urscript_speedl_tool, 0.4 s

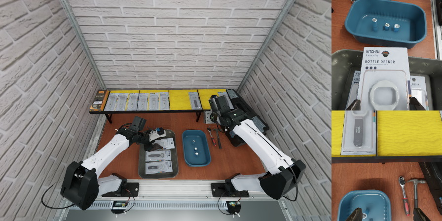R 264 623 462, 4 76 64, 100 -5 1, 60. L -28 725 339, 74 67 8, 15 -4 -99, 50. Camera 886, 1 78 63, 100 -1 0

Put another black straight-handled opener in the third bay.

speedl(in_tool([-0.105, 0.046, -0.033, 0.00, 0.00, -0.01]), a=5) # right
rq_move(82) # right
speedl(in_tool([0.074, -0.024, -0.020, 0.28, -0.01, -0.23]), a=5) # left
rq_move(116) # left
